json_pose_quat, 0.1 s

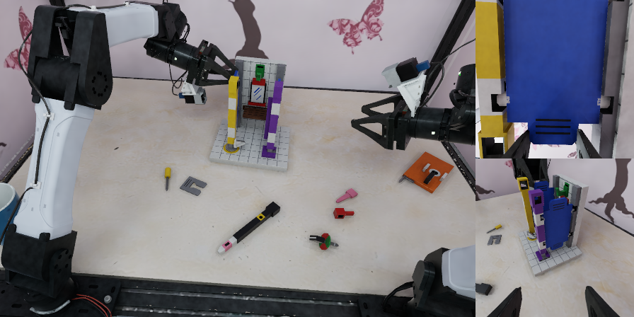R 317 -229 192, 52 80 -31, 84 -55 0, 60. L 450 45 198, -9 -95 -30, 100 -9 -2, 44. Camera -193 5 543, 72 2 -69, 5 -100 3
{"right": {"position": [0.317, -0.229, 0.192], "rotation": [0.280, -0.712, -0.384, -0.517], "gripper": 0.060}, "left": {"position": [0.450, 0.045, 0.198], "rotation": [0.391, 0.591, 0.550, -0.442], "gripper": 0.044}}

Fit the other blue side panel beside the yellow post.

{"right": {"rotation": [0.280, -0.712, -0.383, -0.517]}, "left": {"position": [0.450, 0.045, 0.188], "rotation": [0.380, 0.596, 0.566, -0.424], "gripper": 0.042}}
